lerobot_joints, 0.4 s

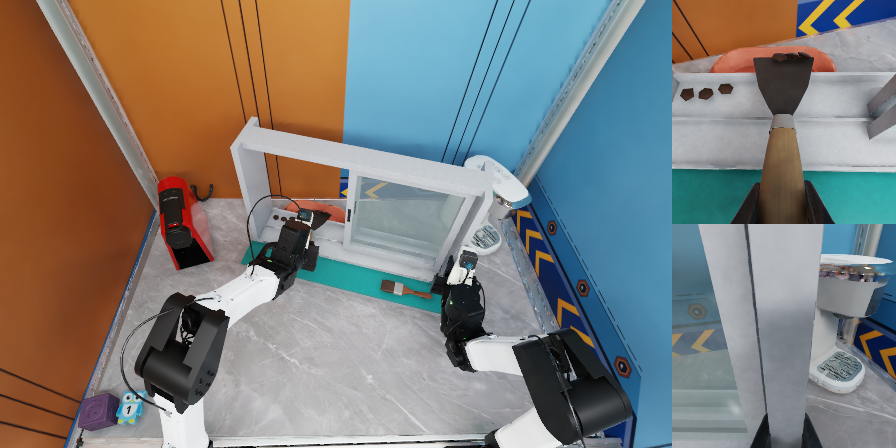R joints 15 94 26 62 31 4, 411 -280 162, 96 -27 -10, -27 -96 0, 17. L joints -27 110 73 -1 -9 -5, 490 97 119, 76 -19 -63, -27 -96 -4, 27. Camera -54 52 901, 62 -4 -78, -3 -100 3
{"right_j1.pos": 15.4, "right_j2.pos": 94.0, "right_j3.pos": 26.2, "right_j4.pos": 61.7, "right_j5.pos": 31.4, "right_j6.pos": 4.0, "right_grip.pos": 18, "left_j1.pos": -26.5, "left_j2.pos": 110.2, "left_j3.pos": 73.2, "left_j4.pos": -1.4, "left_j5.pos": -9.5, "left_j6.pos": -5.5, "left_grip.pos": 28}

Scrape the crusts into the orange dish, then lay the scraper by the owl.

{"right_j1.pos": 15.7, "right_j2.pos": 94.4, "right_j3.pos": 26.0, "right_j4.pos": 63.1, "right_j5.pos": 30.8, "right_j6.pos": 3.9, "right_grip.pos": 0, "left_j1.pos": -25.8, "left_j2.pos": 115.1, "left_j3.pos": 94.2, "left_j4.pos": -29.0, "left_j5.pos": -6.4, "left_j6.pos": -6.2, "left_grip.pos": 0}
